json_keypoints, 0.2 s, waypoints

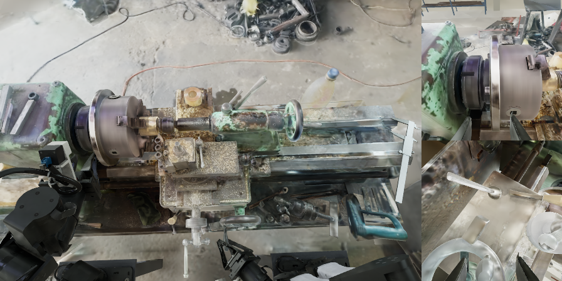R 84 -60 972, 72 59 -36, -1 53 85, 45. L 266 257 1226, 93 1 -37, 0 -100 -2, 35. Camera 70 -24 1766, 39 -1 -92, -4 -100 -1
{"right": {"points": [-2.1, -131.4, 1016.0, 84.4, -77.5, 944.7, 83.6, -42.7, 999.8]}, "left": {"points": [154.9, 256.0, 1270.4, 266.4, 229.8, 1225.3, 266.3, 284.9, 1226.5]}}

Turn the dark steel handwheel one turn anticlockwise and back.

{"right": {"points": [0.0, -131.4, 1012.6, 85.3, -78.5, 939.5, 84.7, -42.9, 992.7]}, "left": {"points": [158.0, 255.6, 1274.1, 269.0, 227.9, 1228.3, 269.0, 284.0, 1228.8]}}
